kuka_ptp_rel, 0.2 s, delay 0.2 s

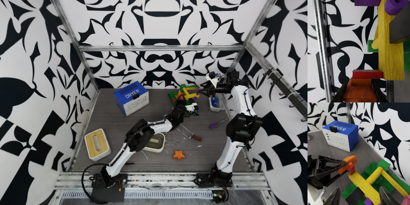R joints -13 118 120 -65 -64 -60, 484 -261 288, 40 83 -39, 90 -44 1, 60. L joints -53 137 100 38 -39 89, 480 -149 200, 97 -23 1, 1 -1 -100, 37. Camera -115 53 894, 62 -1 -78, 0 -100 0

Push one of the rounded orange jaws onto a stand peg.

R: GRIP(60.4)
L: PTP_REL {A1 0.60, A2 -0.77, A3 -2.55, A4 3.06, A5 3.18, A6 -0.89}
L: GRIP(0.0)
